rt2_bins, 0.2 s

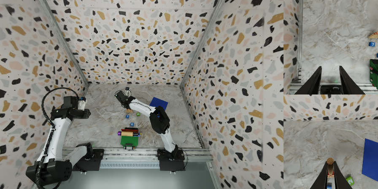R 419 41 150, 76 -2 -65, -1 -100 2, 14. L 233 334 198, 48 -1 -87, 1 -100 1, 43. Camera -133 -52 872, 64 -3 -76, 0 -100 4

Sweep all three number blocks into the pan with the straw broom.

0 128 128 125 129 128 128 255 128 128 128 128 128 128 136
